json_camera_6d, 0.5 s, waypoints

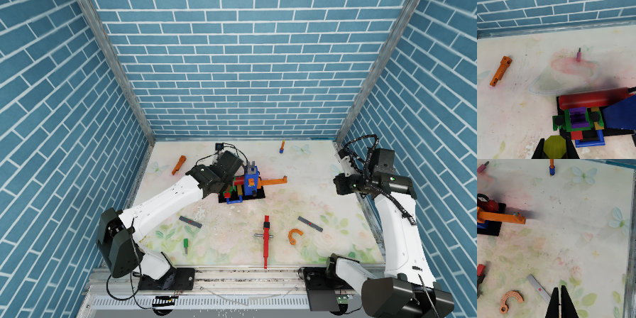R 360 81 718, -14 5 99, 97 -18 15, 0. L -80 45 770, -11 -16 98, 99 2 11, 17. Camera 861, -1 -64 -77
{"right": {"position": [0.360, 0.081, 0.718], "rotation": [-0.186, -0.982, 0.024, 0.972, -0.180, 0.149], "gripper": 0.000}, "left": {"position": [-0.080, 0.045, 0.770], "rotation": [0.041, -0.988, -0.151, 0.993, 0.024, 0.113], "gripper": 0.017}}

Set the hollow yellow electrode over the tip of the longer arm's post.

{"right": {"position": [0.360, 0.081, 0.718], "rotation": [-0.186, -0.982, 0.023, 0.972, -0.181, 0.148], "gripper": 0.000}, "left": {"position": [-0.010, 0.012, 0.732], "rotation": [0.031, -0.909, -0.415, 0.999, 0.011, 0.051], "gripper": 0.000}}
